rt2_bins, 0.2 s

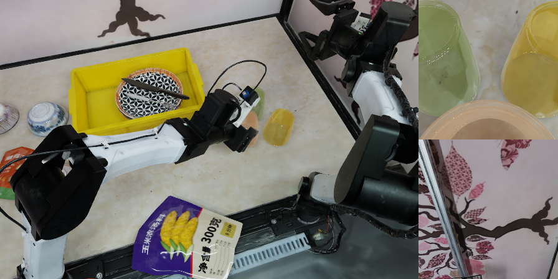R 362 -403 293, 96 27 -9, -12 8 -99, 79. L 246 -218 89, 33 -73 -60, -91 -42 1, 71. Camera -112 -12 711, 48 -15 -87, -29 -96 0

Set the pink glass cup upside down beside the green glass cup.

0 128 128 128 128 128 128 34 128 128 124 127 128 129 170
